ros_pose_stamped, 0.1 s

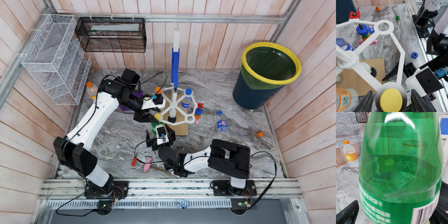R 244 66 140, 94 34 -10, 34 -94 -3, 89. L 250 60 267, -11 -74 -66, -99 14 1, 49. Camera -130 20 947, 50 -1 -86, -1 -100 1
right_pose: {position: {x: 0.2443, y: 0.0656, z: 0.1400}, orientation: {x: -0.732, y: -0.117, z: -0.659, w: 0.126}}
right_gripper: {position: 0.0892}
left_pose: {position: {x: 0.2497, y: 0.0602, z: 0.2673}, orientation: {x: 0.601, y: -0.685, z: 0.265, w: 0.314}}
left_gripper: {position: 0.0486}

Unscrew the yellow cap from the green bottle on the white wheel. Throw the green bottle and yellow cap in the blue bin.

right_pose: {position: {x: 0.2466, y: 0.0644, z: 0.1440}, orientation: {x: -0.728, y: -0.112, z: -0.665, w: 0.126}}
right_gripper: {position: 0.0772}
left_pose: {position: {x: 0.2512, y: 0.0598, z: 0.2642}, orientation: {x: 0.603, y: -0.684, z: 0.264, w: 0.316}}
left_gripper: {position: 0.0356}
